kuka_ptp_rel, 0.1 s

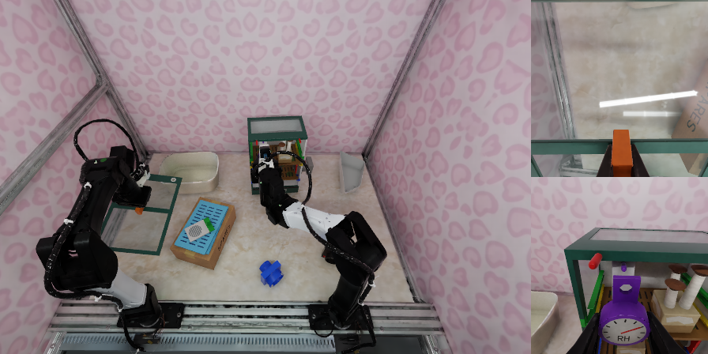R joints 40 98 63 34 34 -2, 451 -55 276, 100 10 -2, 10 -99 4, 42. L joints 10 89 86 -75 -5 14, 307 375 185, 17 13 -98, -3 -99 -13, 14. Camera -145 -62 880, 64 0 -77, 1 -100 0

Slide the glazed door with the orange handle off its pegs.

R: GRIP(0.0)
L: PTP_REL {A1 1.15, A2 1.21, A3 -1.49, A4 1.59, A5 0.47, A6 0.61}
L: GRIP(0.0)
